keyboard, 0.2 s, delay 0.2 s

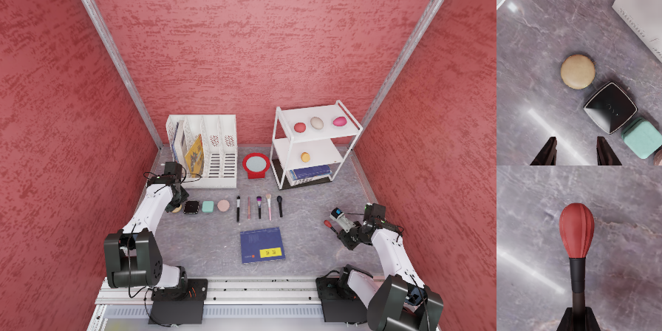R 388 827 294, -18 94 29, 83 -2 56, 9. L -306 757 409, -25 94 24, 69 0 72, 32. Camera 884, 0 78 63, 100 0 0

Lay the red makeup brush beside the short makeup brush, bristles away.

R> a34 w29 e7 x9 L> x1
